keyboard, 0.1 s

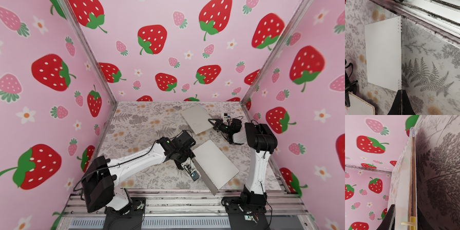R 282 754 563, -75 13 65, 25 96 10, 25. L 99 662 220, 55 84 -4, -75 47 -47, 2. Camera 799, 0 77 64, 100 0 0

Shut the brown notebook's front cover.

R> x25 L> d8 r5 s11 k1 q5 j1 x2
